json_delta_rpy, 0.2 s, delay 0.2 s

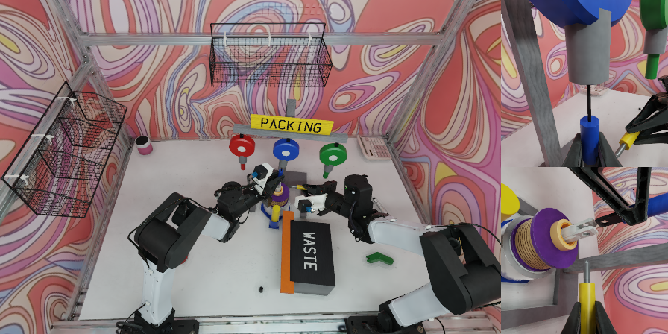R 379 -121 144, 68 64 -36, 51 -7 86, 13. L 397 -34 189, 59 -80 9, -80 -59 -5, 13. Camera -114 67 872, 63 -1 -78, -2 -100 0

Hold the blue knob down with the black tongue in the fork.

{"right": {"grip": 0.00}, "left": {"position": {"x": -0.3, "y": -0.3, "z": 0.1}, "rotation": {"roll": -0.2, "pitch": 0.1, "yaw": 0.0}, "grip": 0.00}}
